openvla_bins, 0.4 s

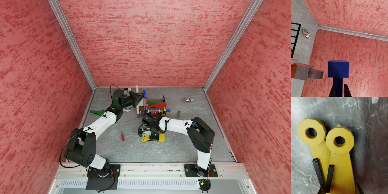R 57 295 884, -7 59 80, 8 -80 60, 39. L -17 -13 794, 81 -36 46, 4 -75 -67, 11. Camera 892, 1 -64 -77

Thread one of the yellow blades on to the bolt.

128 128 128 128 128 128 0 127 136 139 127 127 129 0
